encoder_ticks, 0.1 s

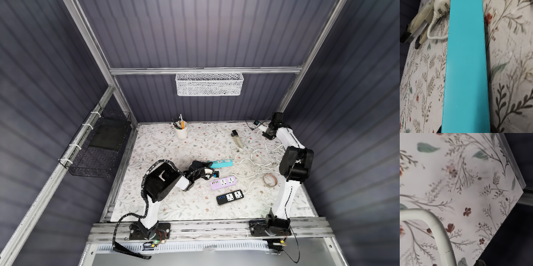R joints -12 125 104 -34 3 -66, 551 -427 115, 56 -17 -81, 62 -56 55, 16. L joints -41 118 43 50 8 61, 347 -30 33, 59 -69 -42, -63 -7 -77, 30. Camera -86 49 912, 63 -1 -78, -2 -100 -1
1913,3468,3235,1664,2082,1301,16,1581,3387,2532,2621,2134,2746,30

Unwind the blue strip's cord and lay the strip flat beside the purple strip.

1920,3510,3209,1704,2082,1303,30,1582,3384,2532,2609,2134,2744,0
